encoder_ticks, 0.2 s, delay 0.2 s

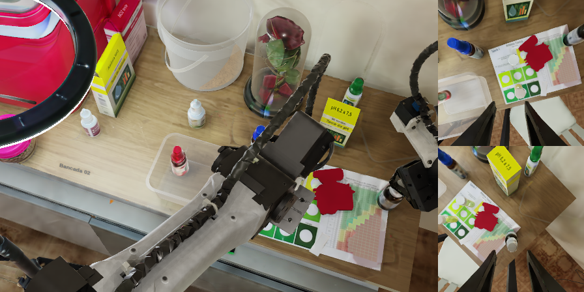R joints 17 73 50 -42 0 0, 281 -225 111, 40 12 -91, 29 -96 0, 48. L joints -50 110 83 -41 -3 -6, 290 -25 88, 28 -25 -93, -68 -73 -1, 46. Camera 40 107 777, 45 -8 -89, -17 -99 0
2240,2879,2611,1575,2046,2050,48,1474,3295,2988,1577,2012,1975,46

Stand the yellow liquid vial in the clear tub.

2240,2879,2611,1575,2046,2050,48,1460,3289,2962,1636,2045,2045,47
